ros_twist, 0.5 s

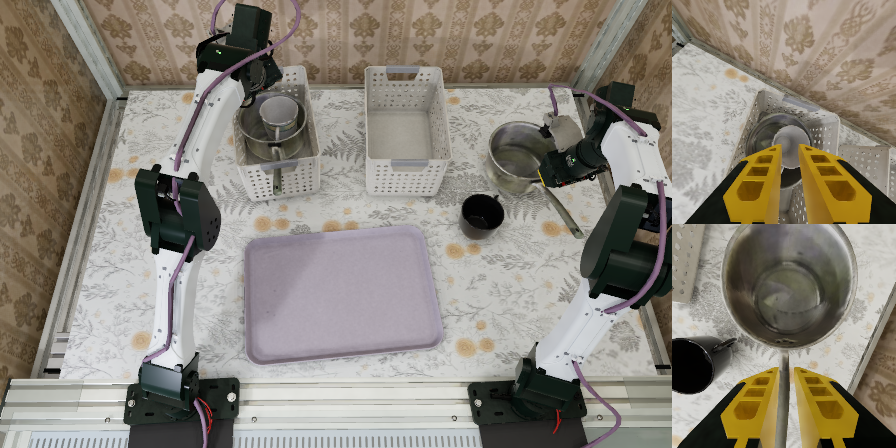R 409 -399 116, 29 10 -95, 32 -95 0, 15. L 583 194 210, 66 8 -75, 41 -87 27, 16. Camera -161 28 956, 48 0 -88, 0 -100 0

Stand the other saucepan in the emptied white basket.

right_twist: {linear: {x: 0.000, y: 0.001, z: -0.041}, angular: {x: 0.00, y: -0.01, z: -0.04}}
right_gripper: {position: 0.040}
left_twist: {linear: {x: 0.000, y: 0.000, z: 0.000}, angular: {x: 0.00, y: 0.00, z: 0.00}}
left_gripper: {position: 0.016}
